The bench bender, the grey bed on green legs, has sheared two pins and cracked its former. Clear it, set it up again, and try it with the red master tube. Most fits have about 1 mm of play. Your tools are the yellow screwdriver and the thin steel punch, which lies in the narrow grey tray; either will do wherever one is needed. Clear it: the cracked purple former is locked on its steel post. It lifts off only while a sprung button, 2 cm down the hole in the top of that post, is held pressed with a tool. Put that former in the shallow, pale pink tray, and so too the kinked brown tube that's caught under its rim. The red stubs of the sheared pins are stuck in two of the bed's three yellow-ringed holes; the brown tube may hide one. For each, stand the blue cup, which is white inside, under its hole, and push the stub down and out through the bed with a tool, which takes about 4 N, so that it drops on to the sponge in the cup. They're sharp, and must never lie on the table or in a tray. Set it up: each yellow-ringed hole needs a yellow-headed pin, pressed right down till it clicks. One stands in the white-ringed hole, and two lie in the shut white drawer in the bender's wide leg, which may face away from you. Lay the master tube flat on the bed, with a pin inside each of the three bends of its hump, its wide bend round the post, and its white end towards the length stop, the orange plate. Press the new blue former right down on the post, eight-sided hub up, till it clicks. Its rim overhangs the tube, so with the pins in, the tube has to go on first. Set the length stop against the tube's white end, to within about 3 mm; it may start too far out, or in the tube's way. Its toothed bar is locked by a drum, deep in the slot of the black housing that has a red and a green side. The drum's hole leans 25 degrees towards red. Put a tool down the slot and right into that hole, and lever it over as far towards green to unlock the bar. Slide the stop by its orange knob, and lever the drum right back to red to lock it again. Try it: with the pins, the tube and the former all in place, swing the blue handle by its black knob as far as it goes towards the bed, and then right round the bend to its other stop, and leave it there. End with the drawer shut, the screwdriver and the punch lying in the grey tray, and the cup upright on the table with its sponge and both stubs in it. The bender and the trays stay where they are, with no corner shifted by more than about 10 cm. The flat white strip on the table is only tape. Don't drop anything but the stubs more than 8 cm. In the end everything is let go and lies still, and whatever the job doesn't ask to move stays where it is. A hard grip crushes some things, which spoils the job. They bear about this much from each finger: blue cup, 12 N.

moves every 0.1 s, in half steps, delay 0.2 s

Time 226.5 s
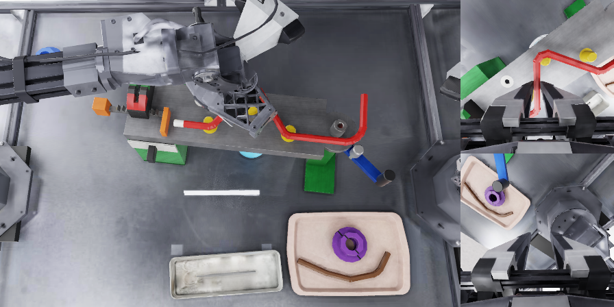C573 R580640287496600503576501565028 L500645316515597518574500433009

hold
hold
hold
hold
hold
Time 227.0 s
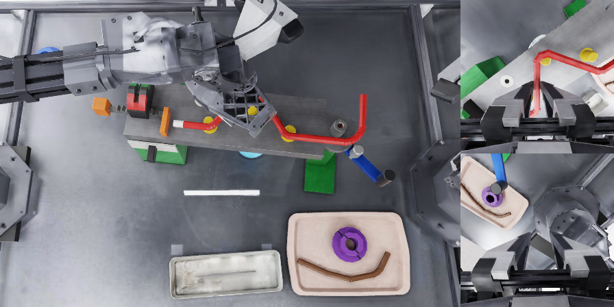C573 R579641288498600504576499565028 L500645316515597517574500433009

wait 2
L500506500501500498492
L499512502501498496492
L502512501502498494492
L502508501502496492492
L501498503502498494492
L500488500502498494492
L501482498
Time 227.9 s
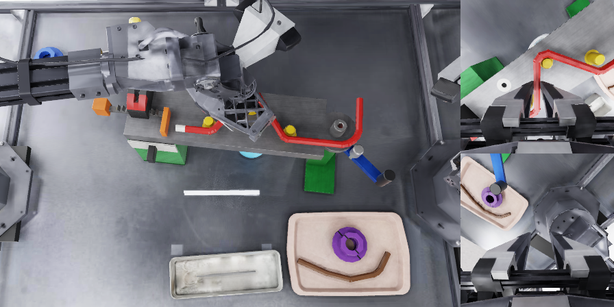C573 R579641288498600504576499564028 L500651317515597517575500434009

L501482498
L500480500
L501480498
L501484498
L500488500
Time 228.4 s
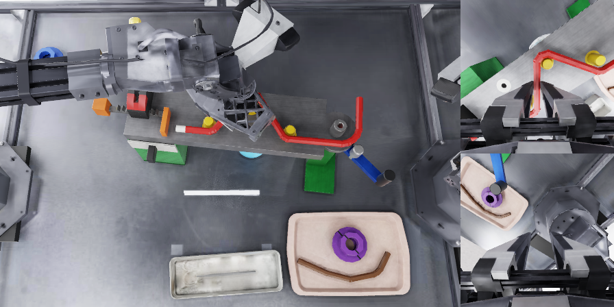C573 R579641288498600504576499564028 L500650317516597518576499435009

L501494496
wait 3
L500504500
L501510498499502502492
L501516498
L500520500498500506492
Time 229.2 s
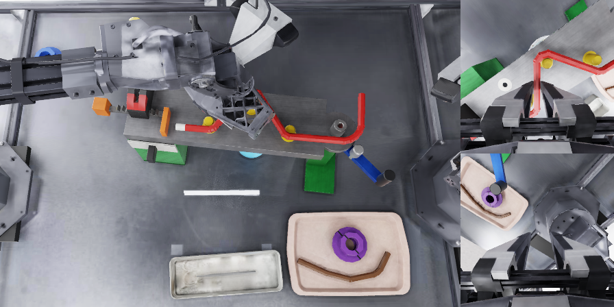C573 R579641288498600504576499564028 L500649317518597518576498435010

L500524500
L501530496498502506492
L502534501
L503538499
L500536500
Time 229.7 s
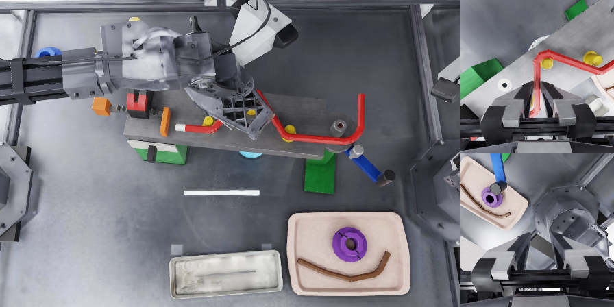C573 R579641288498600504576499564028 L500649317518597518576498435010

L501538498
L501540498
L500540500
L501540498
L500542500
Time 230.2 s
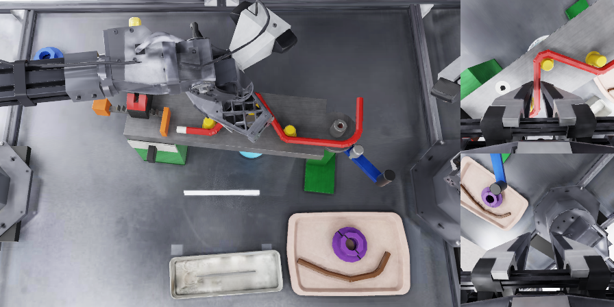C573 R579641288498600504576499564028 L500652317518597518575498434010

L500540500
L498536499
L498530499
L498530499
L498530499498498506492
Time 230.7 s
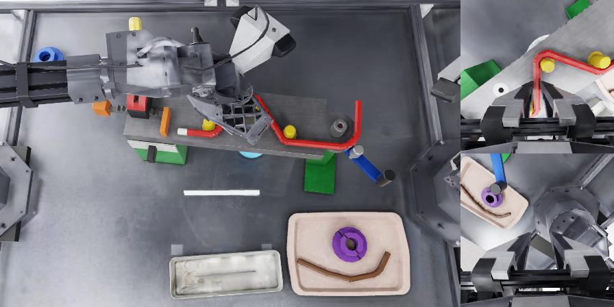C573 R579641288498600504576499564028 L500654317518597518575498434010

L498528499
L498526499
L500500500500500500492
hold
hold
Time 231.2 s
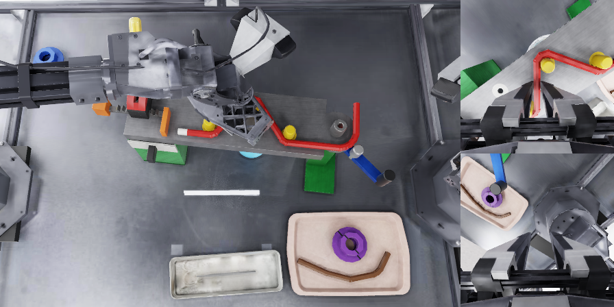C573 R579641288498600504576499564028 L500655317518597518575498434010

hold
L500502500500500500515
L500500500500500500515
L500502500500500500512
hold
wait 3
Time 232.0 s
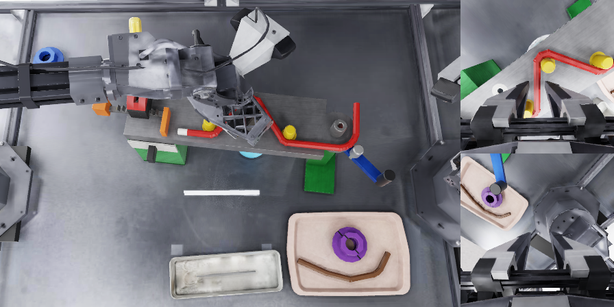C573 R579641288498600504576499564028 L500655317518597518575498434023

L489458496
L477412493501502498500
L449386501503508490500
L429376507505516485500
L419404513505516485500
L418432521505514489500
L421450524505512489500
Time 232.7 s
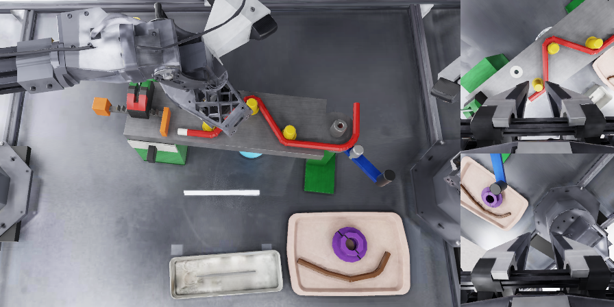C573 R579641288498600504576499564028 L491640316522596518572497430023

L449466516504508493500
L450478518502510492500
L439486521505514491500
L424482529505516489500
L448486520503510490500
